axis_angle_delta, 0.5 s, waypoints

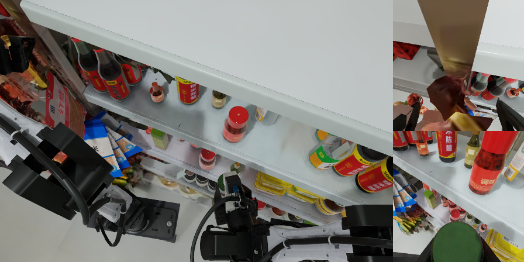R 114 12 411, 84 31 -45, 37 -93 5, 46. L 277 500 684, 84 0 -54, -2 -100 -3, 92. Camera -56 65 1176, 37 6 -93, 15 -99 0

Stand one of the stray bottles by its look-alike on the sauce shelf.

right position: 1.4 4.9 -18.3; rotation: 0.77 -0.35 0.53 2.1; gripper: 0.2
left position: 0.0 0.0 0.0
